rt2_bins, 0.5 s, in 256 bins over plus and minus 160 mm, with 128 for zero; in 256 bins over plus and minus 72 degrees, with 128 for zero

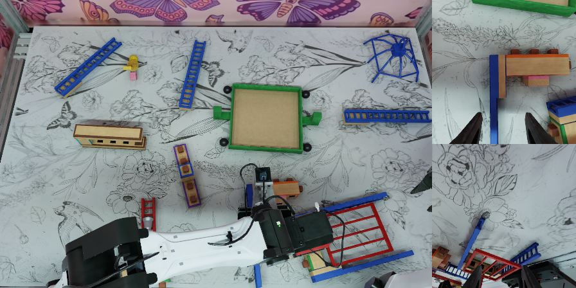R 212 -429 102, -7 27 -96, -74 -65 -13, 43. L 186 -91 68, 48 -1 -88, 4 -100 3, 50. Camera 3 2 866, 40 0 -92, 0 -100 0

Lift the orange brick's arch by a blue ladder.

0 128 128 128 128 128 128 133 128 128 127 128 128 128 114
